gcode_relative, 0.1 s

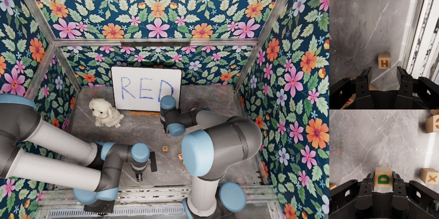R 390 -15 67, 0 1 -100, -100 -10 0, 28. L 120 122 80, -3 14 -99, -98 -22 0, 46. Camera -152 -16 1115, 55 1 -84, 5 -100 2

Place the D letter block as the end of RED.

T1 G91 G1 X0.3 Y0.1 Z-5.4 A0.0 B0.0 C0.0 S0.1
T2 G91 G1 X0.0 Y0.0 Z0.0 A0.0 B0.0 C0.0 S45.7
